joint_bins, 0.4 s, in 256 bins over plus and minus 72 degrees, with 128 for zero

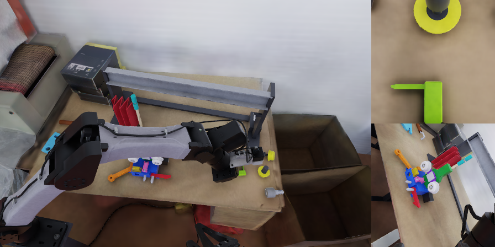R joints 107 76 34 16 57 -29, 33 -47 170, 65 72 -26, 59 -26 76, 43. L joints -62 140 115 -34 7 12, 258 -133 17, 12 -49 -86, -97 -23 0, 13. Camera -49 -39 673, 57 10 -81, 17 -99 0

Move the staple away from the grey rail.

128 128 128 128 128 128 120 128 128 129 127 128 128 0
